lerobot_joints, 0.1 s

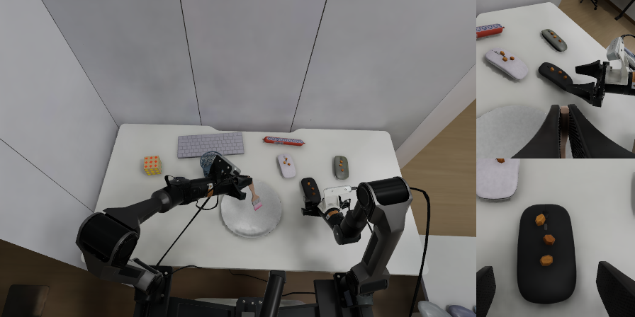R joints 11 112 -10 1 -62 -1, 301 -242 46, 77 16 -62, 20 -98 -1, 80. L joints -26 86 -38 70 -36 -75, 284 20 220, 37 -83 -42, -71 -54 45, 5. Camera -109 46 1029, 50 1 -86, 2 -100 0
{"right_j1.pos": 10.6, "right_j2.pos": 112.2, "right_j3.pos": -9.9, "right_j4.pos": 1.1, "right_j5.pos": -62.0, "right_j6.pos": -1.0, "right_grip.pos": 80, "left_j1.pos": -26.3, "left_j2.pos": 86.3, "left_j3.pos": -38.3, "left_j4.pos": 69.7, "left_j5.pos": -36.4, "left_j6.pos": -75.3, "left_grip.pos": 5}

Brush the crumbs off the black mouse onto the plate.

{"right_j1.pos": 10.3, "right_j2.pos": 121.4, "right_j3.pos": -15.3, "right_j4.pos": 0.9, "right_j5.pos": -66.5, "right_j6.pos": -1.0, "right_grip.pos": 80, "left_j1.pos": -26.3, "left_j2.pos": 86.3, "left_j3.pos": -38.3, "left_j4.pos": 69.7, "left_j5.pos": -36.4, "left_j6.pos": -75.3, "left_grip.pos": 0}
